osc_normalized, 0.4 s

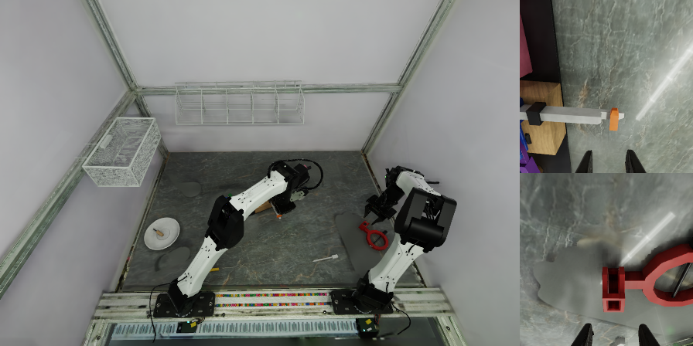R 289 -417 73, -15 21 -97, -81 -58 0, 35. L 319 -37 108, 8 2 -100, -90 -43 -8, 26. Camera -114 58 871, 64 -2 -77, -2 -100 1

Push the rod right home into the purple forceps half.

[0.000, 0.000, 0.000, 0.000, 0.000, 0.000, 0.25, 0.014, -0.016, 0.005, -0.007, 0.006, -0.015, 0.46]
